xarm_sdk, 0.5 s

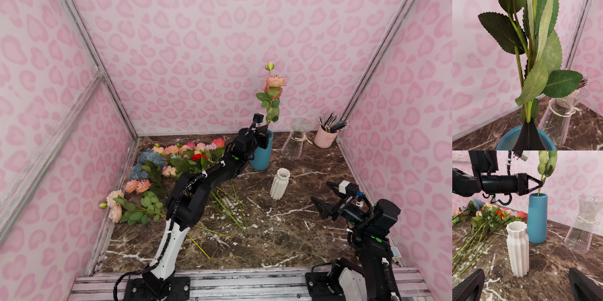R 251 -273 205, 78 61 -9, 62 -79 0, 91. L 535 -108 251, 79 -61 -3, -61 -79 7, 0. Camera -96 71 876, 63 -1 -77, -3 -100 -1
right.set_servo_cartesian([250.6, -273.0, 204.5, -177.1, -84.8, 35.1])
right.set_gripper_position(846)
left.set_servo_cartesian([534.9, -108.3, 251.4, 112.2, -85.4, 30.1])
left.set_gripper_position(0)

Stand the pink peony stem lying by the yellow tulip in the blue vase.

right.set_servo_cartesian([250.6, -273.0, 204.6, -177.8, -84.8, 35.8])
right.set_gripper_position(849)
left.set_servo_cartesian([538.8, -104.5, 253.7, 99.7, -85.8, 43.0])
left.set_gripper_position(278)
